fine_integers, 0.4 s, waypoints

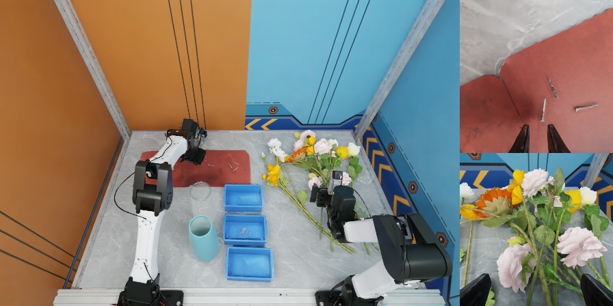R 380 -314 84, 90 -14 -41, -13 -99 6, 94. L 547 206 36, 34 -14 -93, -41 -91 -2, 19. Camera -121 55 900, 63 1 -77, 0 -100 -1
37966,-31365,8355,25452,-1132,16310,9400,54733,20568,3648,29587,-6455,5592,1950

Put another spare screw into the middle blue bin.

37975,-31362,8369,25448,-1132,16317,9400,55465,19873,2969,29129,-7139,5633,2022
